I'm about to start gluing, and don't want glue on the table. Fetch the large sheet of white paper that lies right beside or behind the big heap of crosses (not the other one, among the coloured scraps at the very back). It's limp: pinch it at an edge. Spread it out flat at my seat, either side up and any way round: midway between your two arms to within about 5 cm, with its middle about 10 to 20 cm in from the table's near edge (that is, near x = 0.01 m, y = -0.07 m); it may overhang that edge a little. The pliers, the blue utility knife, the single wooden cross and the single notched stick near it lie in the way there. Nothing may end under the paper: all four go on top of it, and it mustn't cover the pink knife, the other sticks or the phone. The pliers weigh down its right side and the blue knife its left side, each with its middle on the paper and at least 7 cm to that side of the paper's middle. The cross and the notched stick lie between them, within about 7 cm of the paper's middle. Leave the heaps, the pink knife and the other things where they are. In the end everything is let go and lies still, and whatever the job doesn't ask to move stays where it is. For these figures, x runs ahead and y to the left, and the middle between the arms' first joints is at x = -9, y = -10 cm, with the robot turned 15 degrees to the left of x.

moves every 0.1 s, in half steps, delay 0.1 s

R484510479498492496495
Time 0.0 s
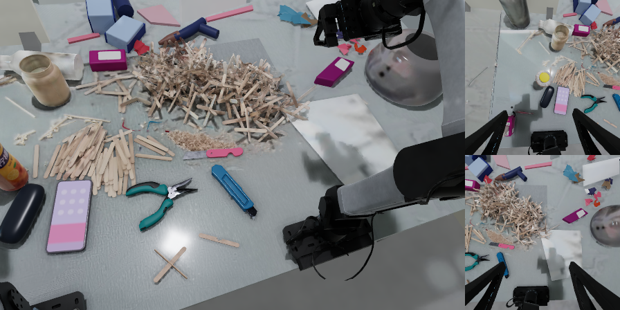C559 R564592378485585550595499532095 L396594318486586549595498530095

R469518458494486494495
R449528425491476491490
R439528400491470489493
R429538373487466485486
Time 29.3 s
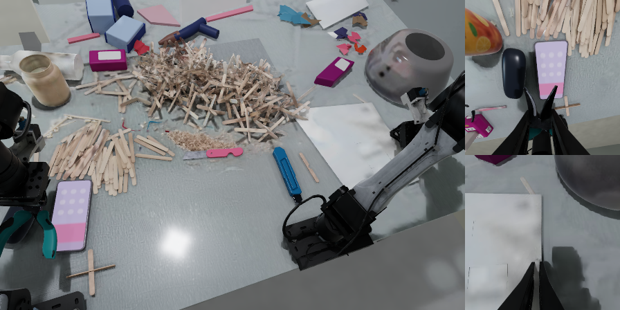C559 R636666378482580557597505523009 L426646307502600501600498505031

R535344461509508491492
R514332475510500493492
R493328486508496495492
R473328492508494497492
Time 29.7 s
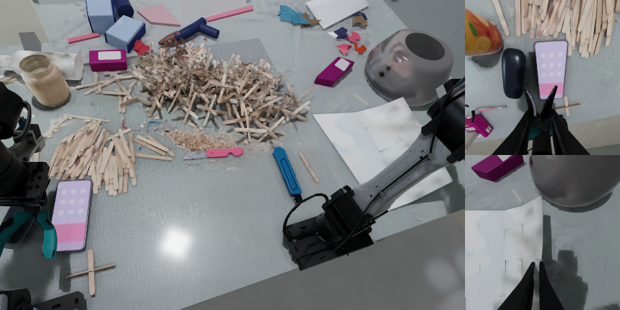C559 R645648371490580559599501515009 L426646307502600501600498505031

R459328493508492495492
R454328495508492493492
R448334498509490489492
R442340502509488485492
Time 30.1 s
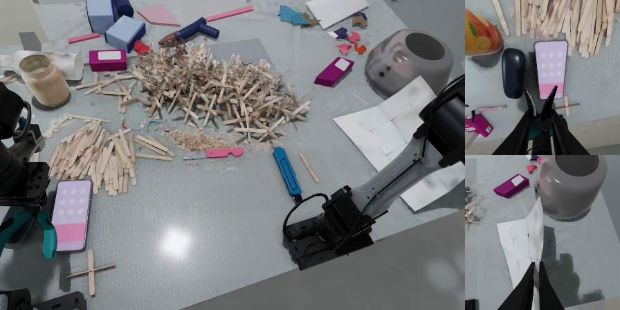C559 R644626371491580560599499516009 L426646307502600501600498505031

R442356500509488485492
R446366500507488485492
R450382498507490487492
R454394495507490487492
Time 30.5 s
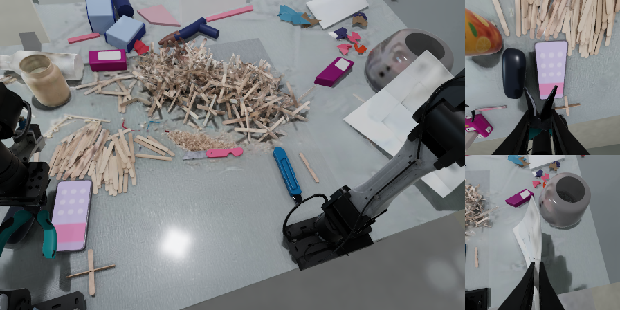C559 R639608372493579561598493520009 L426646307502600501600498505031

R458414495507492489492
R462428495507494491492
R468446496508494493492
R474456498508494493492
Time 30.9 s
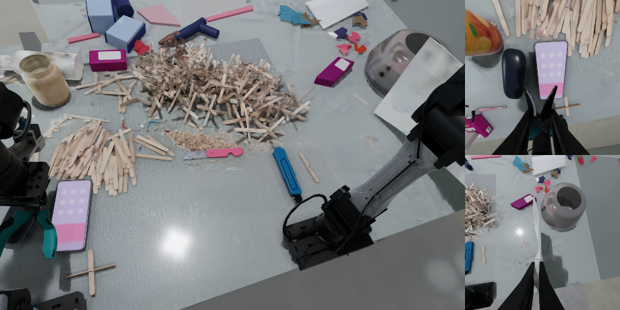C559 R636599372494580560597491522009 L426646307502600502600498505031

R480460499510496493492
R482462501510496493492
R484462501509496491492
R484462501509496491492
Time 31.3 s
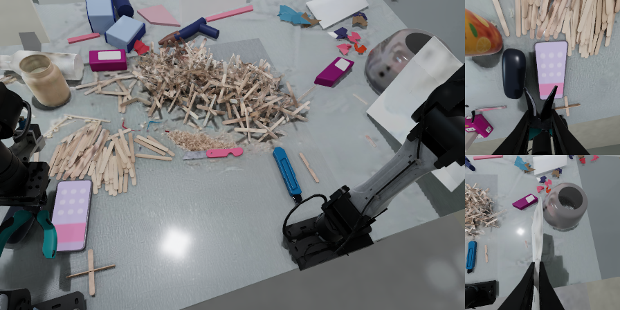C559 R635599372493580560597492523009 L426646307502600502600498505031

R484464501509496491492
R486470501510496493492
R488478501508496495492
R494488502
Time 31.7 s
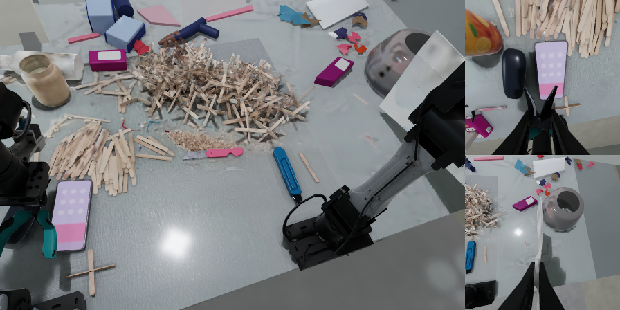C559 R634595372495579562596487523009 L426646307502600502600498505031

R498498504
hold
R502504502
R502504502
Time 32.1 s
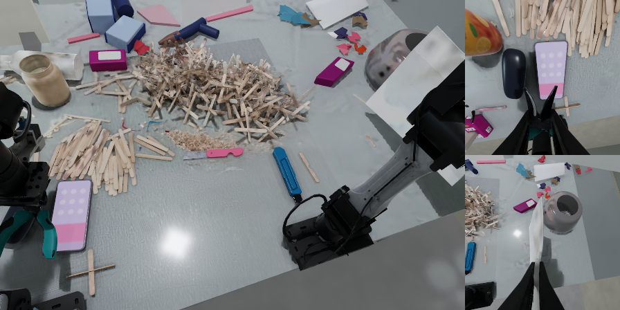C559 R633593372495577563596486524009 L426646307502600502600498505031

R502504500
R502504500
R502504500
R502504500
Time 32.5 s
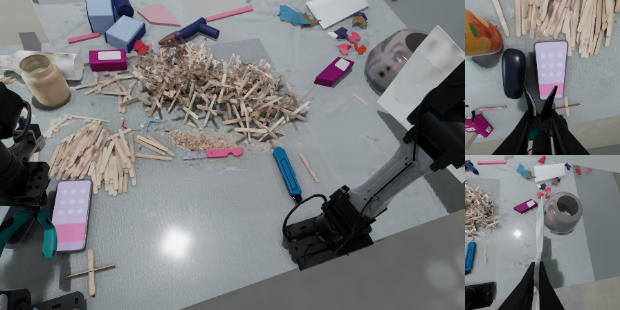C559 R633593372495577563596486525009 L426646307502600502600498505031

R502504500
R502504500
R502504500
R502504500
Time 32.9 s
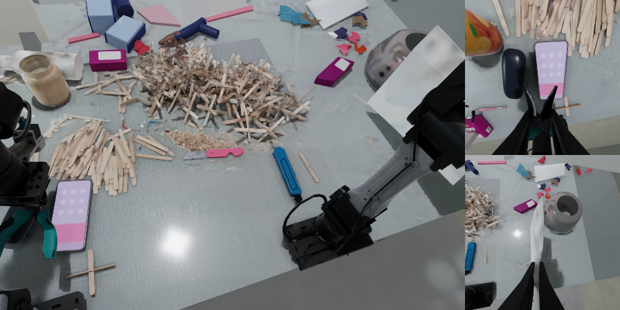C559 R633593372495577563596486525009 L426646307502600502600498505031

R502504500
R502504500
R502504500
R502504500
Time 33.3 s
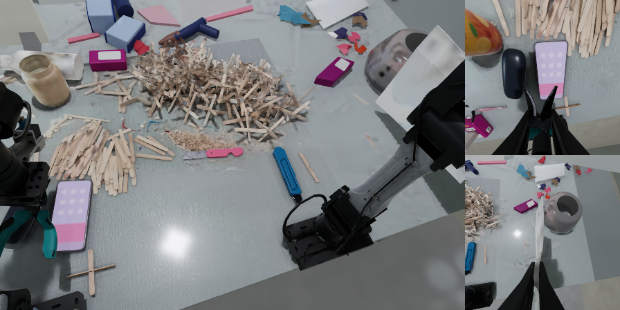C559 R633593372495577563596486525009 L426646307502600502600498505031

R502504500
R502504500
R502504500
R502504500
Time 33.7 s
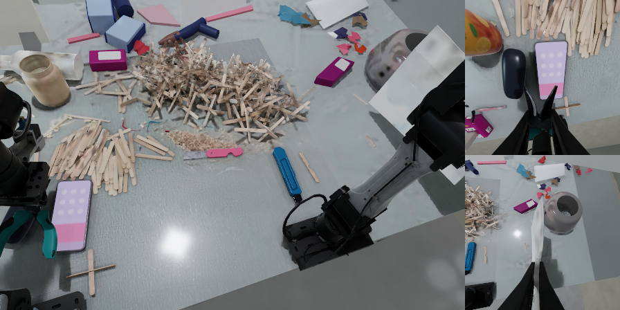C559 R633593372495577563596486525009 L426646307502600502600498505031

hold
hold
hold
hold
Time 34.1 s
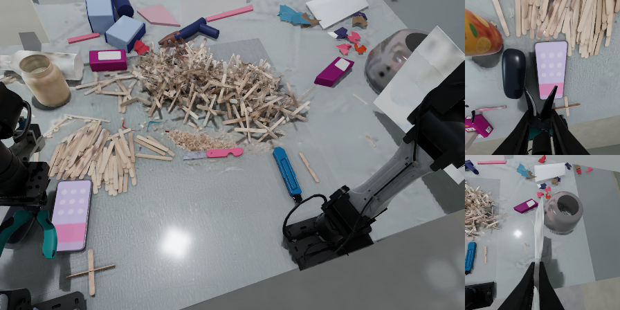C559 R633594372494577563596487525009 L426646307502600502600498505031

hold
hold
hold
hold
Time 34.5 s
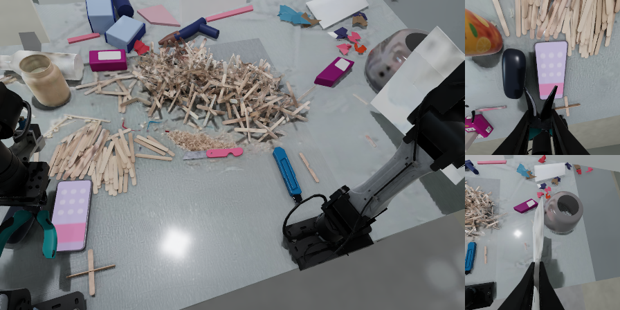C559 R633594372494577563596487525009 L426646307502600502600498505031

hold
hold
hold
hold
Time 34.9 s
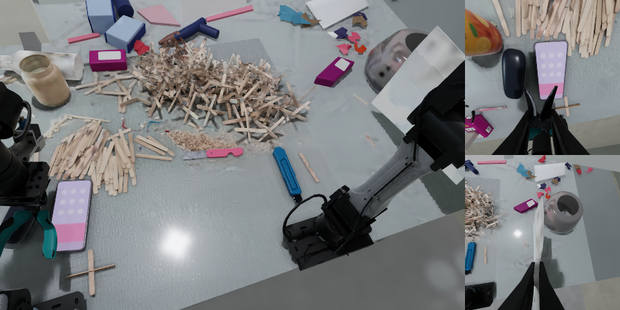C559 R633594372494577563596487525009 L426646307502600502600498505031

hold
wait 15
R484496503500496500492
R468492506500492498492
R444486508502488496492
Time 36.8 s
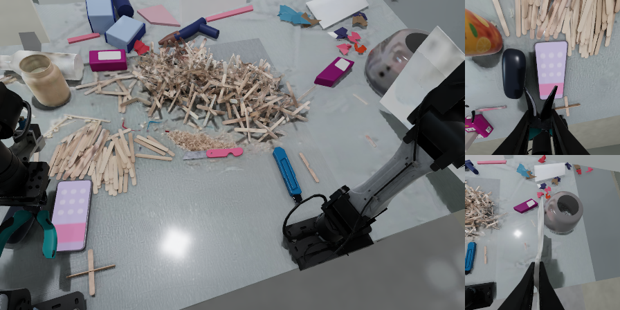C559 R633594372494577563596487525009 L426646307502600502600498505031

R424478509504482494492
R404464507505478490492
R394454507507476485492
R380456508507474485492
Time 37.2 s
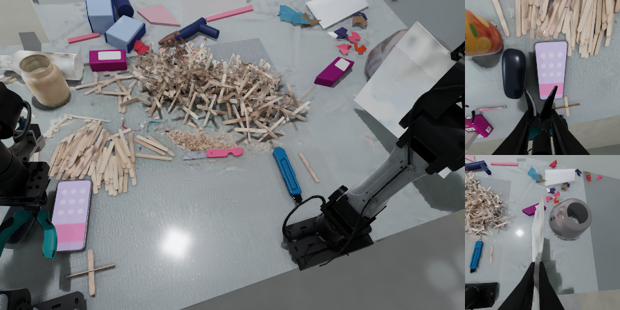C559 R622593375488577563593486535009 L426646307502600502600498505031

R372460507505472488492
R370464505505474490492
R370466503505474490492
R372470499505474490492
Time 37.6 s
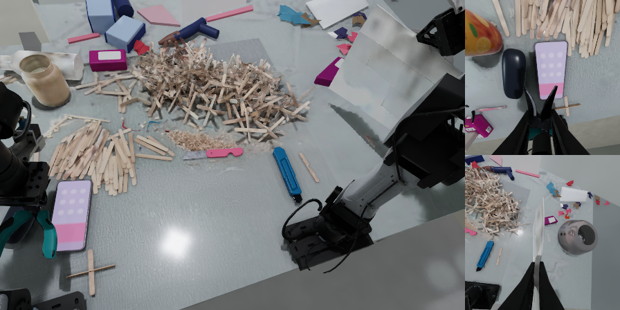C559 R600587379480576562582478552009 L426646307502600502600498505031

R374470499505472492492
R377472497502470496492
R377476497500466498492
R377476491498464500492
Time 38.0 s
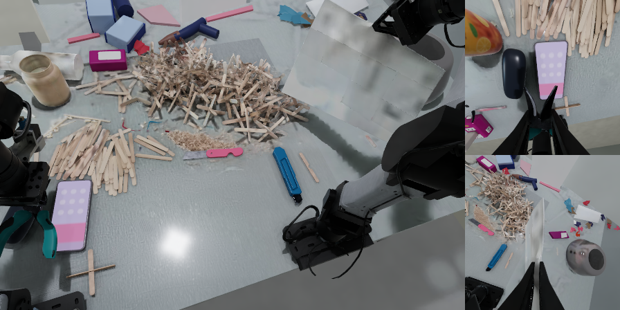C559 R576584379469576557568476570009 L426646307502600502600498505031

R375478489498462502492
R377486485496462502492
R376490481494462502492
R376492479496462502492
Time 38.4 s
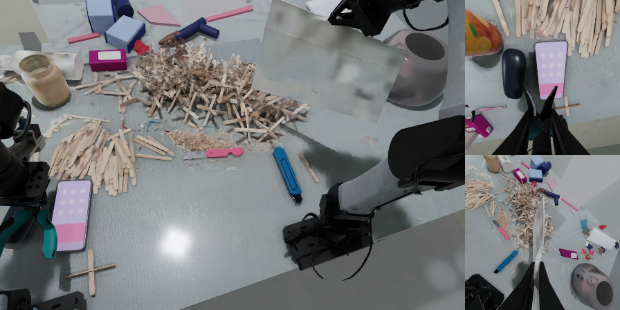C559 R554583378454577545547478586009 L426646307502600502600498505031

R376492479496462502492
R376494479496460502492
R376494481498460502492
R376498477498460502492
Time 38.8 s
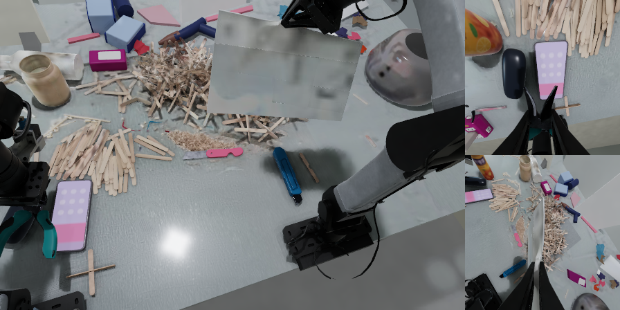C559 R531584374444578527522483596009 L426646307502600502600498505031

R374500473498460504492
R373502467498458506492
R373502463498458506492
R378506450494458506492
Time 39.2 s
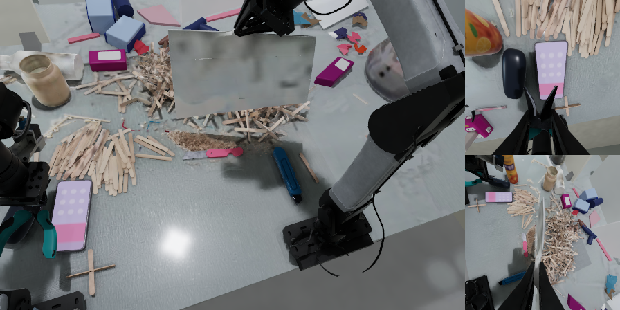C559 R510588369440580509497487599009 L426646307502600502600498505031

R381508440492458507492
R396516421488460505492
R407522408486462503492
R426526395486462503492
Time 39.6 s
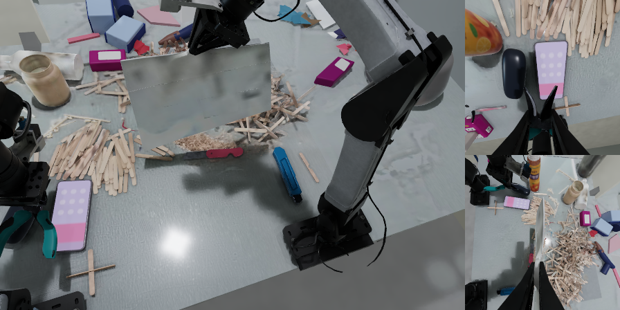C559 R492594359441580490475493597009 L426646307502600502600498505031

R440534386484464503492
R465542380488472501492
R485538377494478504492
R509520375501484512492
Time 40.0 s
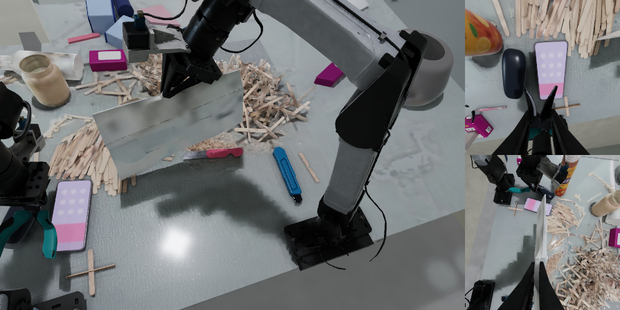C559 R483605340449581471456505590009 L426646307502600502600498505031

R522504380505488518492
R528506390505494518492
R531518396505498516492
R533534405505504512492
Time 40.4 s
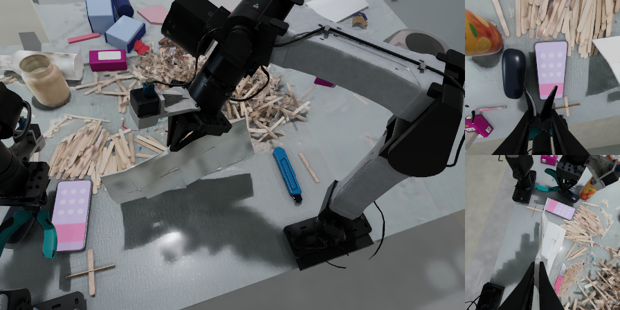C559 R489612318451580464447505584009 L426646307502600502600498505031

R536540411505506512492
R534546419505508512492
R531552426505510512492
R527562432505512512492
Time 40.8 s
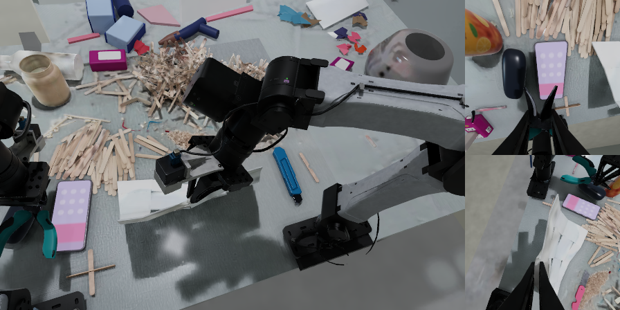C559 R498623300453580463443505582009 L426646307502600502600498505031

R522570438505514514492
R516576445503516514492
R508576449501516516492
R499574458501516518492
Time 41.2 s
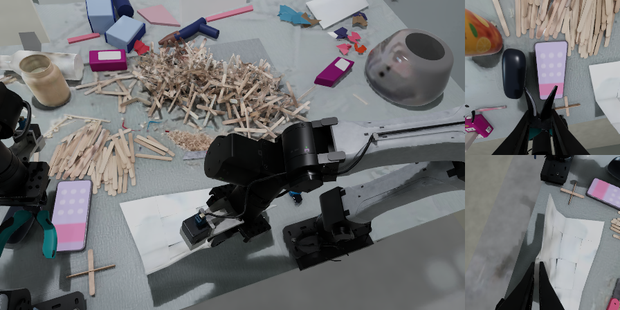C559 R508640288456582464442504582009 L426646307502600502600498505031

R493574462499516520492
R484564469499516520492
R478554471498516522492
R470540476498514522492
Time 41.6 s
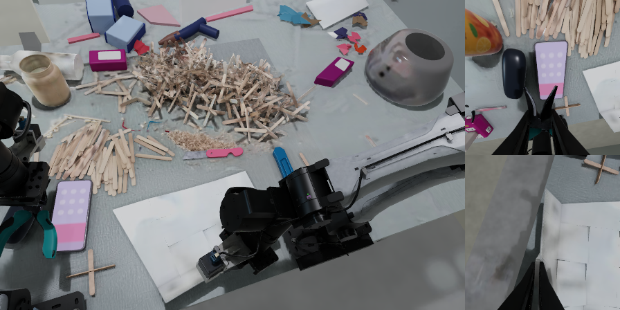C559 R514658281456583466443503582009 L426646307502600502600498505031

R470536478495514520492
R469522482495512520492
R469512484495510520492
R467496488495510520492
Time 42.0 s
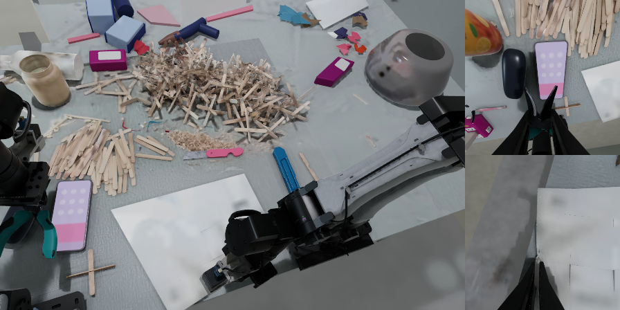C559 R516668278454583468445502583009 L426646307502600502600498505031

R467484492495508518492
R472482496497508514492
R478482498499506510492
R482486499499506508492
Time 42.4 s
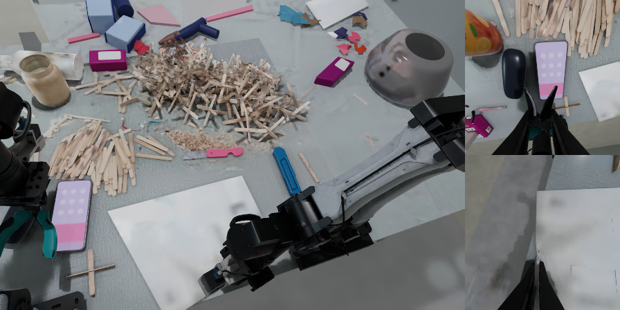C559 R514668277450580467446501584009 L426646307502600502600498505031

R484486499499504508492
R484486497499504508492
R488488497498502506492
R492490499
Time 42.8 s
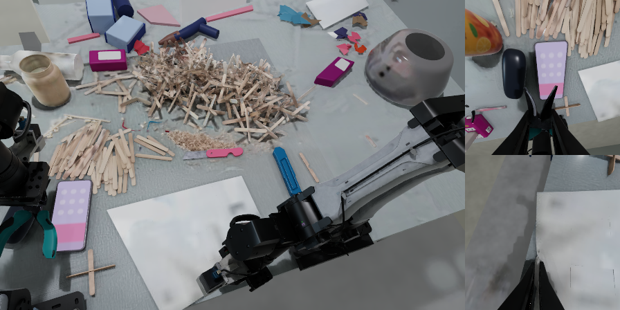C559 R513668277448579468447500585009 L426646307502600502600498505031

R494492498
R494494498
R496494498
R496494498
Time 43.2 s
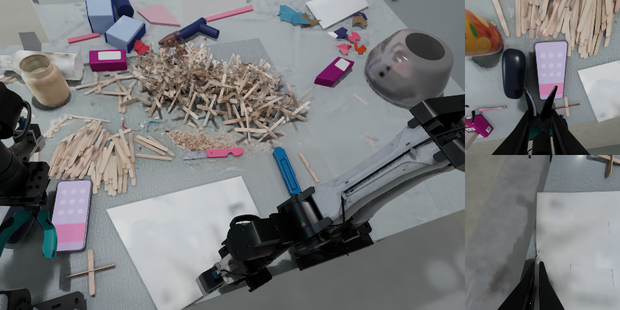C559 R512667277447579468448500585009 L426646307502600502600498505031

R496494500
R496496500
hold
hold
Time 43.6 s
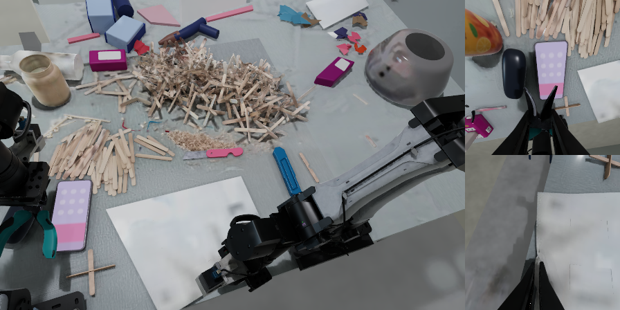C559 R512667276447578468448500585009 L426646307502600502600498505031

hold
hold
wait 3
R502500500500500500522
R502500500500500500522
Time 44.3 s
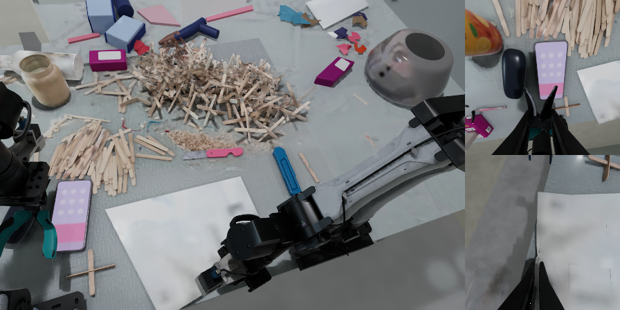C559 R512667276447578467448500585011 L426646307502600502600498505031

R502500500500500500532
R500500500500500500516
R502472502500500500509
R504444504
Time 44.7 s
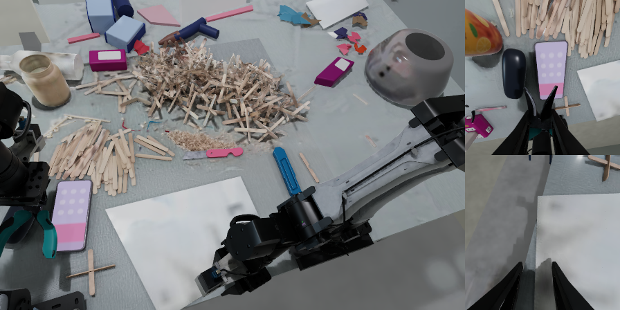C559 R512666276447578467448500585044 L426646307502600502600498505031

R520414525497520490500 L526502502
R539408545496540478500 L552502504
R583446590495566456500 L589504510500496500490
R617486628492584440500 L609506514500488500490
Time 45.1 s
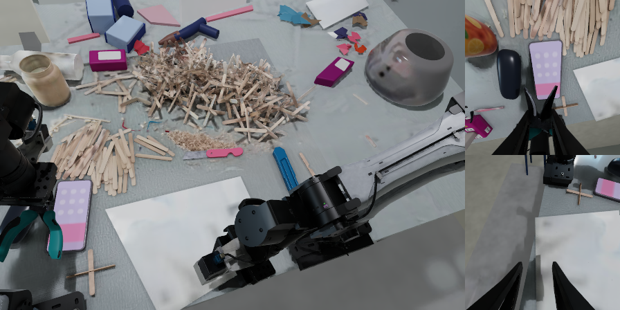C559 R510648278439573468456502590045 L430647307501600501600499502031

R643526656491596430500 L634504521502480500490
R657540657487598427500 L650502527504476500490
R652540634485588433500 L662502529504472498490
R642532608482576439500 L667504530504468498490
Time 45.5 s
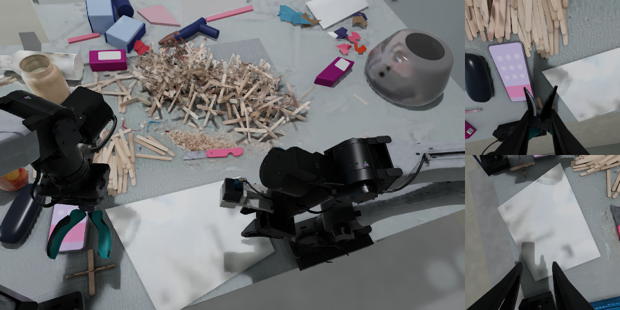C559 R525645305446584495509512599045 L453648309500600500600500500031

R628526583478562447495 L666506528504466498490
R618518574477554454495 L668506526504468498490
R614516578475556456500 L668506524502470498490
R610512586473558458500 L668506522500470498490
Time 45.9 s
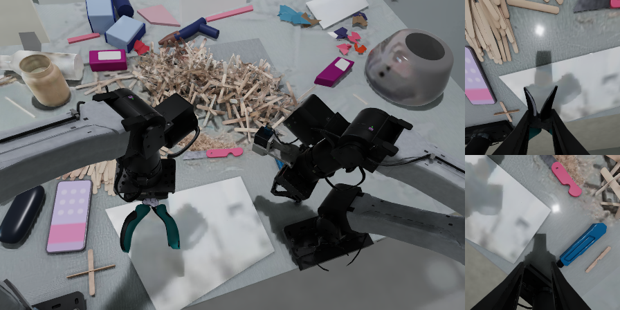C559 R545647326469595510558511581041 L482649314500600502600500507031

R602516587475558462500 L662512517498472500490
R596522587480554465500 L653518511496474502490
R579528575486542471500 L623542503494478504490
R569530569490536477500 L594566499494480506490
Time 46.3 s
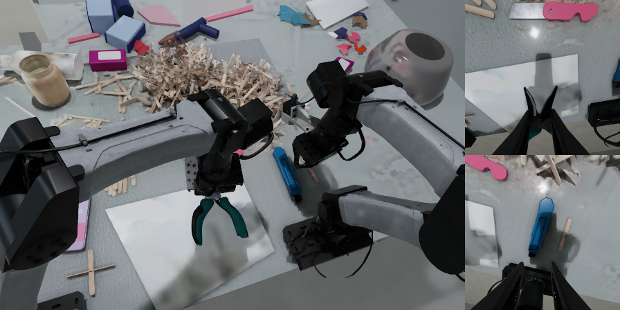C559 R561650342491600504586506551041 L512651319503600505599496515031

R550528551495520484500 L546580493492482507490
R537526538495508490500 L519582491492486507490
R521516517 L504568496496490502490
R510508503 L502562498498494500490
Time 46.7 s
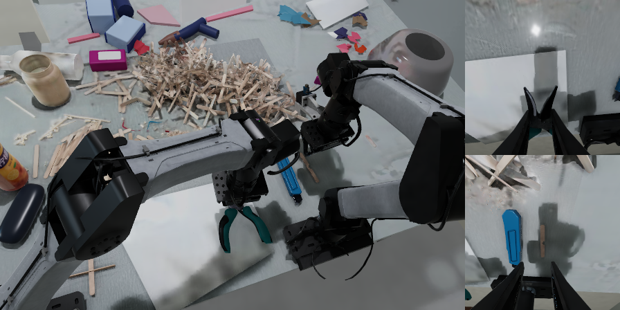C559 R569654351498600503592500539041 L521662318500600503598499521031

R504504494496496498500 L500554498
R501504490494498498500 L500548498
R501504488492498499500 L500536498
R503504486492498499500 L498526496
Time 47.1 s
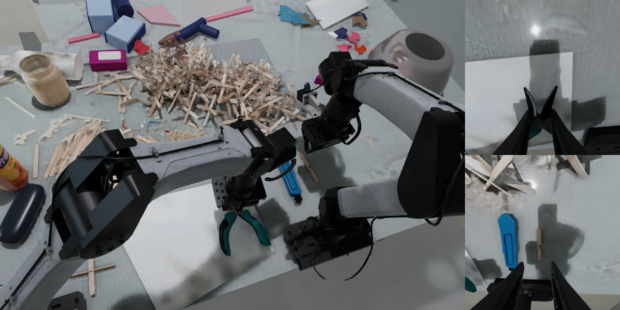C559 R570655353499600505592499540041 L522668319500600503598499522031

R503504486492498499500 L498522494
R501504486492498499500 L494520494
R501502488 L491520493496496504490
R501502492 L491522493496496504490
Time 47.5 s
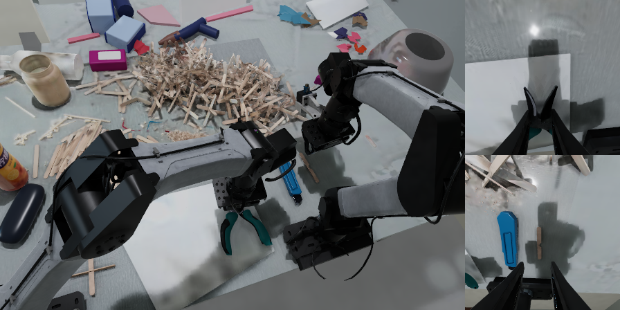C559 R570655352499600503591499540041 L523669319502600504598498522031

R502500496 L491522493496496504490
L491520493496498504490
L496512494498500502522
L500502498498500500522
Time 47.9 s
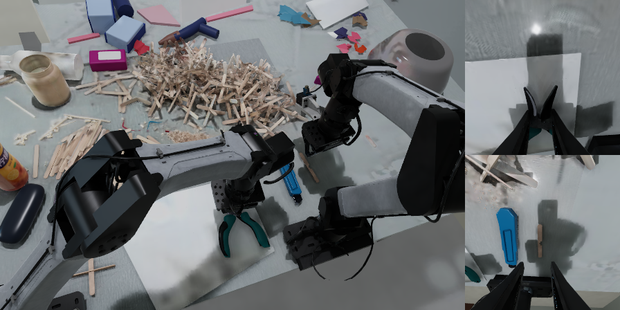C559 R570655351500600501591500541041 L521671318500600503597500523033

L502498500500500500516
hold
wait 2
R500522502 L498472502
R500542502502502500500 L498446500
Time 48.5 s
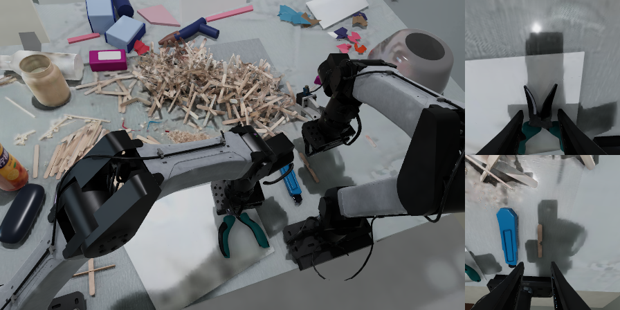C559 R570655351500600501591500541041 L521672318500600502597500523051

R500562502 L484412495
R502574498 L469386486
R500568504 L423382465
R501558510506504502500 L388382452502498498500
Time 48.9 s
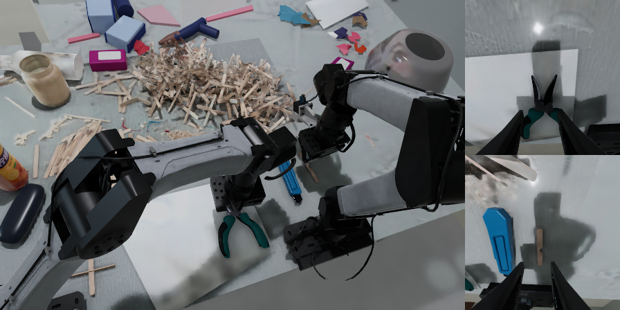C559 R570663350500600499591500541041 L520664317498600501597501523051

R501544510506504502500 L347416437502498498495
R501536508506504502500 L335450435502498498495
R498528504 L335478435502500498494
R500524498 L347488441506500494500
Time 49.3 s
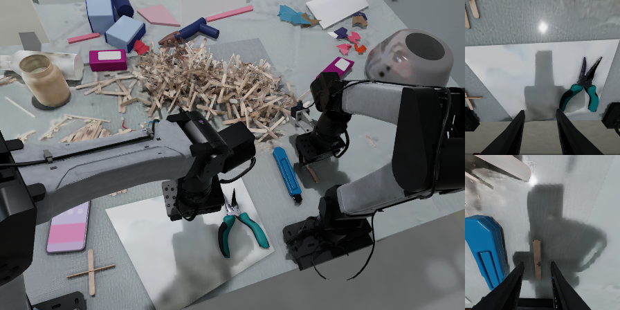C559 R570669352500600501592500540041 L495652305497600500596503527046

R500522496 L356490444507502491500
R499524492 L358490446507504491500
R499522492 L372498451508504493500
R499518490 L382510454506506496500
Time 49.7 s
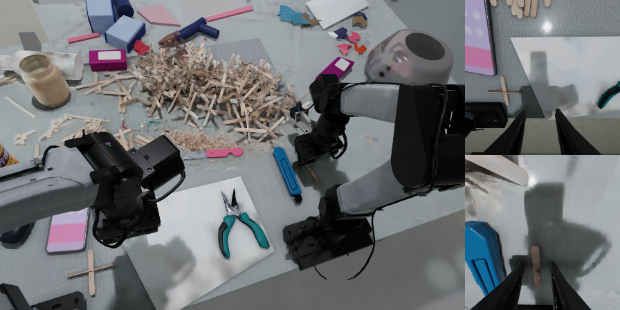C559 R570671353500600502592499540041 L469651295498600501595501530044

R499514490498502500488 L403520459502508498500
R501514490498502500488 L415524464502508500500
R501514490498502500482 L440522472500510500500
R503514490498502500488 L454520477500510500500
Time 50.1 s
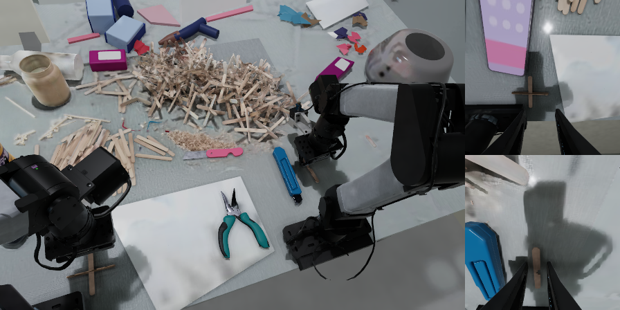C559 R570671353499600502592500540027 L453654289500600502595500532044

R503516488498502498476 L473512488502510500500
R503516486498502498482 L485506493502508500500
R503512486496502498492 L494500498502508498500
R503512484496502498492 L496500500502506498500
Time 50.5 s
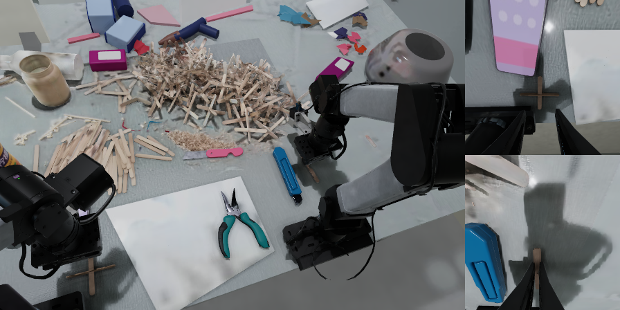C559 R570671353499600503592500540009 L449656287500600501596500529044

R503512484496502498492
R505512484
R505512484
R505512484
